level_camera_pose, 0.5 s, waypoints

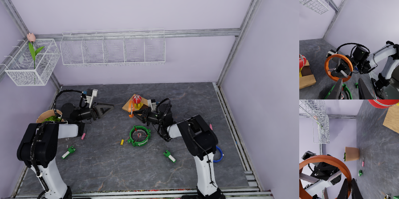R -86 764 522, -94 9 34, 9 100 -1, 7. L -192 672 497, 97 -9 23, 14 -56 -81, 27. Camera 888, 0 78 63, 100 1 0
R479691381406509534509600499007 L452668374597491523514444419027

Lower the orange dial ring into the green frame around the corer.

R467682373402491518489599490000 L452668374597490522513444418027
